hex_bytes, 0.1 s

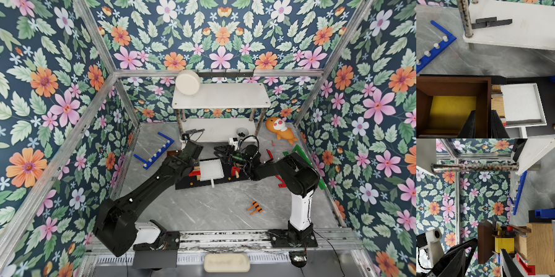R 46 735 509, -94 0 35, 0 100 0, 39. L -92 705 458, -5 70 71, 100 -3 9, 19. Camera 908, 0 78 63, 100 0 0

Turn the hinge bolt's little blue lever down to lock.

80080080080080080093C8047F58057FB7FB7F4C8B
